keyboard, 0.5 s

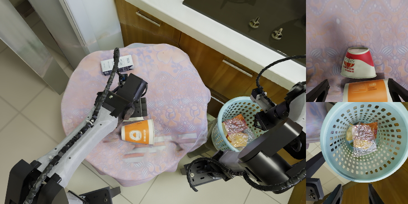R 406 732 180, -1 100 -1, 94 2 35, 40. L -91 705 230, -3 95 32, 100 -1 9, 93. Camera 806, 0 94 34, 100 0 0

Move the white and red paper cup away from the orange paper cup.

L> a1
